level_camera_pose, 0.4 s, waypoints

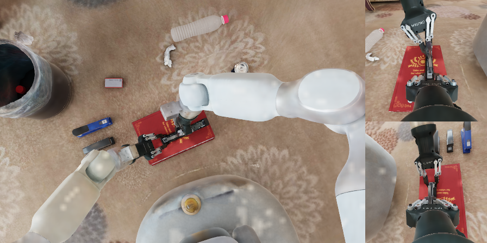R -11 1013 27, -18 91 -37, -40 28 87, 10. L -53 1054 9, 65 71 27, 39 0 -92, 31. Camera 1120, 1 100 7, 100 -1 0
R497753257482591463460528587010 L487763252565571527539500408031

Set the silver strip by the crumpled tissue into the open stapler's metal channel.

R497753257482591463460528587000 L487763252565571527538500408000
